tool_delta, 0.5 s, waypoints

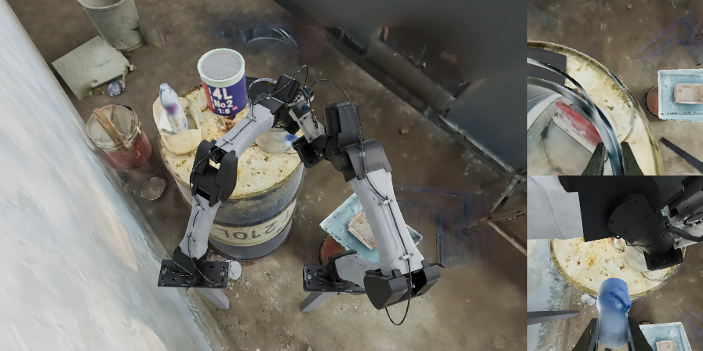R 89 673 456, -46 68 57, 78 1 62, 25. L 103 846 657, 40 82 42, 71 2 -70, 16. Camera 1861, 0 88 47, 100 0 0

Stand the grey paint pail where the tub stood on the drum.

R500500500500500500475 L526499464500501500484
